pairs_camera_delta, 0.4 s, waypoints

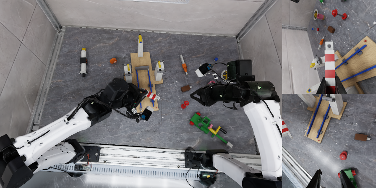R 229 1 659, -50 3 87, 81 -34 48, 33. L 15 -2 682, 72 -18 68, -36 73 58, 14. Camera 829, 1 -34 -94

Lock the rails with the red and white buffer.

R: position x=+85 y=+17 z=+11 rotation rx=+0.7 ry=+9.6 rz=+15.2 grip=-1 | L: position x=+7 y=+28 z=+55 rotation rx=-24.9 ry=-4.3 rz=-14.3 grip=-14
